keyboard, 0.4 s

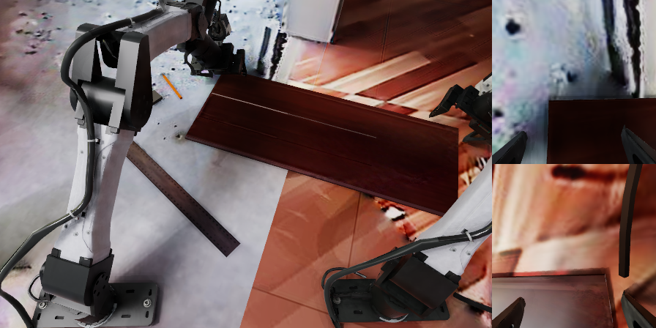R 481 587 486, -17 94 28, 81 30 -51, 92. L -44 588 658, 39 86 34, 91 -30 -29, 92. Camera 617, 1 84 54, 100 -1 0

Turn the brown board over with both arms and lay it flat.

R> r1 w1 L> r1 w1
